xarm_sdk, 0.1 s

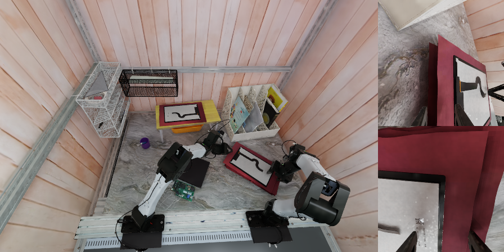R 197 -393 62, 8 12 -99, -63 -77 -15, 56. L 364 -181 55, 9 -87 -49, -38 -48 79, 30. Camera -104 103 896, 62 -4 -78, -4 -100 2
right.set_servo_cartesian([196.8, -392.8, 61.8, -171.6, 0.8, -39.2])
right.set_gripper_position(520)
left.set_servo_cartesian([364.0, -181.4, 54.7, 121.7, -21.8, -7.3])
left.set_gripper_position(281)

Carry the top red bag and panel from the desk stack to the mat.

right.set_servo_cartesian([205.5, -386.7, 61.8, -170.3, 0.0, -38.8])
right.set_gripper_position(528)
left.set_servo_cartesian([363.9, -179.9, 51.4, 121.9, -21.5, -7.2])
left.set_gripper_position(288)
